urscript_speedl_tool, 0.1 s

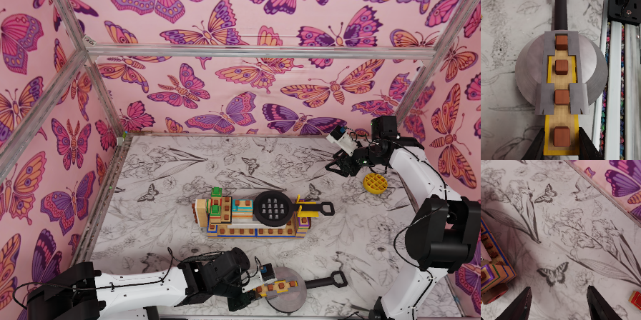R 311 694 572, -54 73 42, 62 1 79, 56. L 56 821 212, 66 75 7, 18 -7 -98, 31. Camera 879, 1 77 64, 100 -1 0

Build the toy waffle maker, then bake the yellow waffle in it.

speedl(in_tool([-0.108, 0.214, 0.091, -0.48, -0.17, 0.70]), a=5) # right
rq_move(99) # right
speedl(in_tool([-0.032, -0.001, 0.042, 0.00, 0.04, 0.00]), a=5) # left
rq_move(210) # left
